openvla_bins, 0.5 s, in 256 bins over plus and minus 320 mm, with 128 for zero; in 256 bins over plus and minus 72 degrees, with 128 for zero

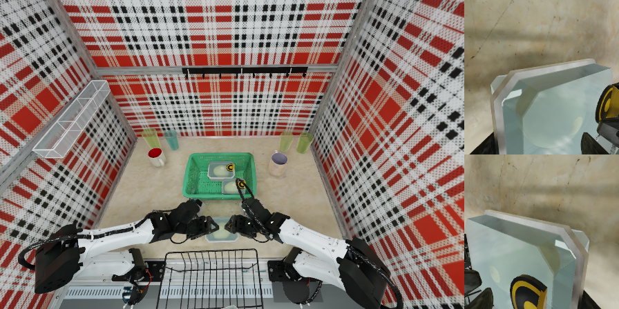R 4 314 779, -65 39 65, 75 43 49, 70. L -89 317 779, 65 37 66, 75 -45 -49, 70. Camera 866, -1 -65 -76

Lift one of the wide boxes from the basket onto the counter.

133 129 130 127 133 127 218 124 129 131 128 123 129 217
